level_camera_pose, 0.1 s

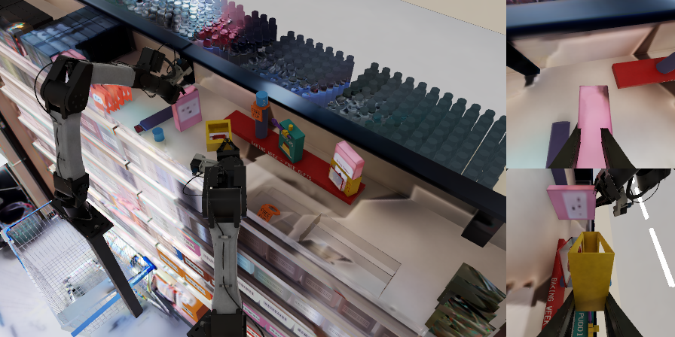R -81 894 873, -10 0 99, 0 -100 0, 36. L -244 892 1113, 54 71 46, 66 0 -76, 21. Camera 1023, 0 75 66, 100 0 0
R480724468490500599500400500036 L439723528554571546566500424021

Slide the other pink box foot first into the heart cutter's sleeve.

R480724468490500599500400500000 L439720528554571546565499424000
